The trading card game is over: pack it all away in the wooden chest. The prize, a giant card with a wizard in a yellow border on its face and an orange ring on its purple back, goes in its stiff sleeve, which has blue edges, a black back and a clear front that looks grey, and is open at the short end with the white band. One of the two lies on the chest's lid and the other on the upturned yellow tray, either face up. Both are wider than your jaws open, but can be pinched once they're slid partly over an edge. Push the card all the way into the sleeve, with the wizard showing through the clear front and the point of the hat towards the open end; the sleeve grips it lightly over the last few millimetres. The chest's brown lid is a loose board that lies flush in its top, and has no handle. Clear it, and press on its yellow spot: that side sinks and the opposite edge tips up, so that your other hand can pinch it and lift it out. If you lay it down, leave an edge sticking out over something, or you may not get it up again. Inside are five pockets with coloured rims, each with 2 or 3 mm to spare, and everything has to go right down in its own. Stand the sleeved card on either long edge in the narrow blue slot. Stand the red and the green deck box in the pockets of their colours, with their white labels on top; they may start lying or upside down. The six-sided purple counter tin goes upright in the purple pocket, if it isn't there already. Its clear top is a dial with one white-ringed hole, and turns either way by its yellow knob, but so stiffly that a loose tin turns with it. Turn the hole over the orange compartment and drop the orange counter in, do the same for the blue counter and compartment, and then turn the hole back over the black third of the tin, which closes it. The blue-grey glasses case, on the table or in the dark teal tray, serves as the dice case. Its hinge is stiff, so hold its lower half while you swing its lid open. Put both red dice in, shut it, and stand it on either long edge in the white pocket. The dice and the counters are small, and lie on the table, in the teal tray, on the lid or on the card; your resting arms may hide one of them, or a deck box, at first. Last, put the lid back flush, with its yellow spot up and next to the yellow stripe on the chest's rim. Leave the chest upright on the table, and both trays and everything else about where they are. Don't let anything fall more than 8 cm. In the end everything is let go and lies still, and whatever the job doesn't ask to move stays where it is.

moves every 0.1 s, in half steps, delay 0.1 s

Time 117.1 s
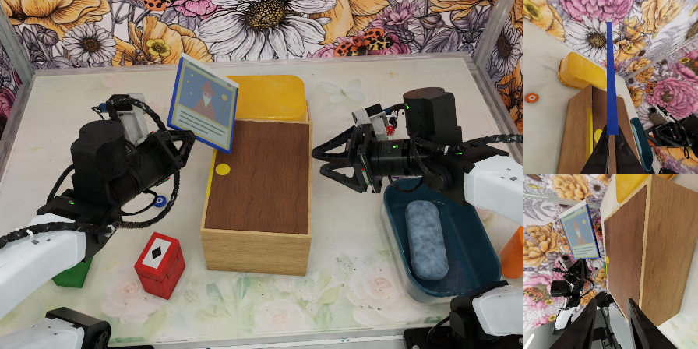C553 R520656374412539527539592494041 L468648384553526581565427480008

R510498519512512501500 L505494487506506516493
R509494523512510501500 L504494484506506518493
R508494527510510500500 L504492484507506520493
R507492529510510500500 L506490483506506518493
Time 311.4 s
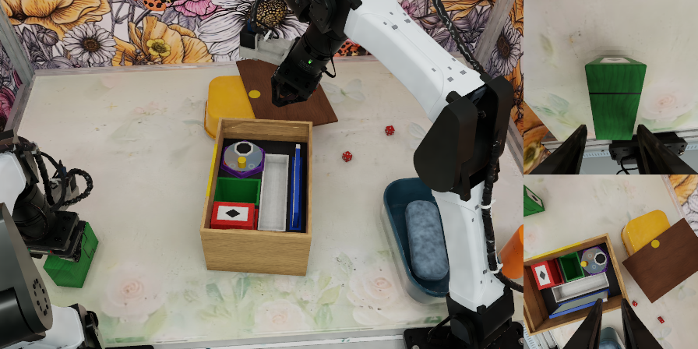C553 R505649406461590517537499593026 L411687347499600500599501489063

L499518504
L499518504
L499512504
L501510502500500500500
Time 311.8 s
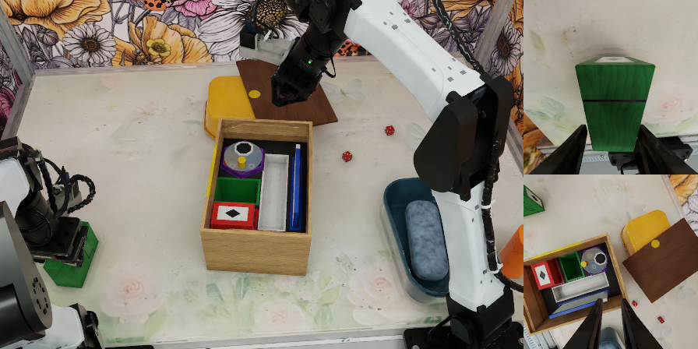C553 R505649406461590517537499593026 L411690347499600501599501489063

L502508500498500500500
L502508499
L500504498
hold
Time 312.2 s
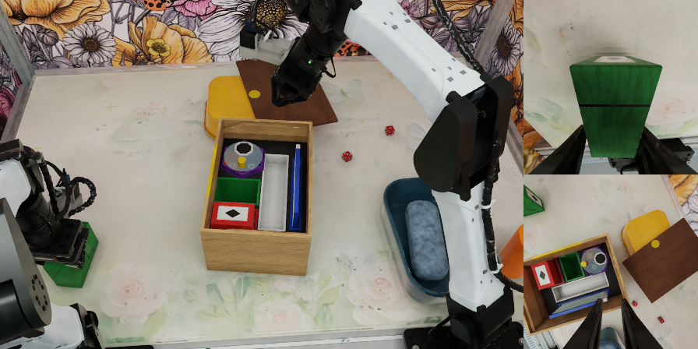C553 R505649406461590517537499593026 L411691347499600500599501489063

hold
hold
L501500502500502500460
L501500502500502500460
L501500502500502500460
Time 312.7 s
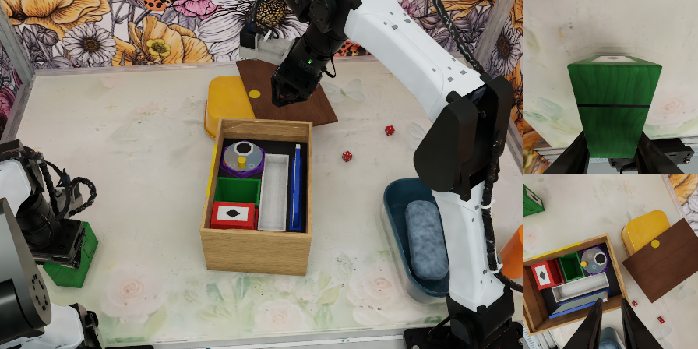C553 R505649406461590517537499593026 L411691347499600500599501489048

L500500502500500500460
L500500502500500500460
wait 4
L503490497499502498490
L508480492497502495490
L518456509504508491490
L528434528514516487490
